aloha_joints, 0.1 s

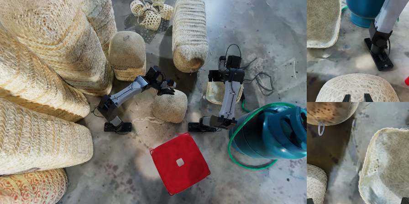R joints -12 77 97 -85 -6 -11, 270 -348 299, 44 2 -90, 0 -100 -2, 92. L joints -47 90 74 -26 53 33, 179 -75 251, -28 -87 -41, -96 28 5, 16. Camera -218 49 1237, 32 0 -95, 0 -100 0
[-0.814, 1.577, 1.290, -0.459, 0.923, 0.584, 0.17, -0.206, 1.339, 1.695, -1.484, -0.109, -0.184, 1.00]

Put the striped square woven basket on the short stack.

[-0.819, 1.570, 1.187, -0.350, 0.907, 0.576, 0.63, -0.206, 1.339, 1.695, -1.484, -0.109, -0.184, 1.00]
